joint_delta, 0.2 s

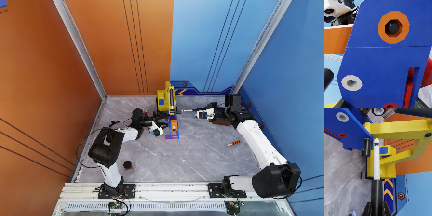R joints 6 78 72 -33 -42 -88, 354 -158 287, 52 72 -46, 64 3 77, 13. L joints -20 103 49 57 66 72, 334 16 218, 7 -100 1, -26 -3 -97, 71. Camera -128 55 874, 65 0 -76, 0 -100 0

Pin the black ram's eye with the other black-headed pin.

R511495506505485495487 L500500500500500500459
